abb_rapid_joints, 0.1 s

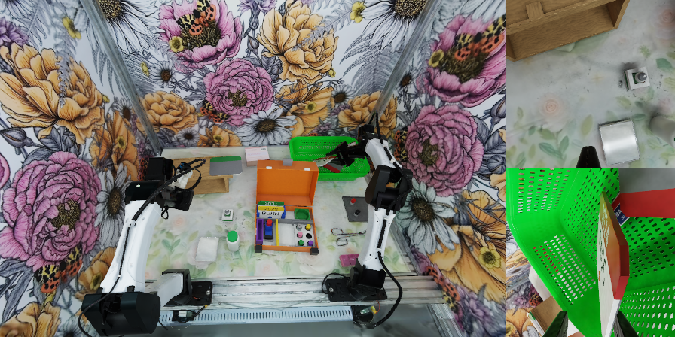R joints -14 134 122 -58 -38 41, 539 -323 133, 41 54 -73, -58 -46 -67, 37. L joints 1 64 69 -68 7 15, 253 291 235, 46 -12 -88, -25 -97 0, 0. Camera -155 65 881, 65 -2 -76, -2 -100 0
T_ROB_R: MoveAbsJ [-14.1,134.4,122.0,-57.7,-38.4,41.1], vmax, fine, tool0;
T_ROB_R: g_MoveTo 37.1;
T_ROB_L: MoveAbsJ [1.5,63.6,69.1,-68.4,7.5,14.8], vmax, fine, tool0;
T_ROB_L: g_MoveTo 0.0;

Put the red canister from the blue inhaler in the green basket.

T_ROB_R: MoveAbsJ [-16.4,132.9,127.8,-67.1,-39.2,38.8], vmax, fine, tool0;
T_ROB_R: g_MoveTo 37.6;
T_ROB_L: g_MoveTo 0.1;
